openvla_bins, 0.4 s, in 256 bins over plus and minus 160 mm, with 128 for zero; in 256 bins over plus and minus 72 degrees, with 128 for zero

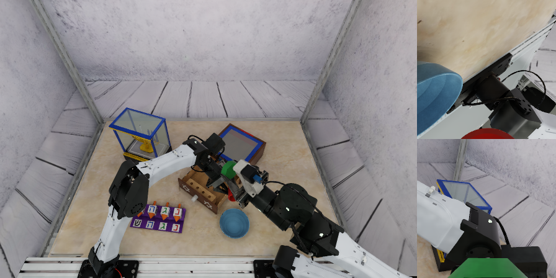R 60 85 591, -68 -55 49, 71 -67 23, 48. L 91 193 811, 69 71 15, 70 -59 -41, 35. Camera 879, 0 -65 -76

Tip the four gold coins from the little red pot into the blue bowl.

128 128 128 128 128 128 9 130 143 135 155 128 128 0
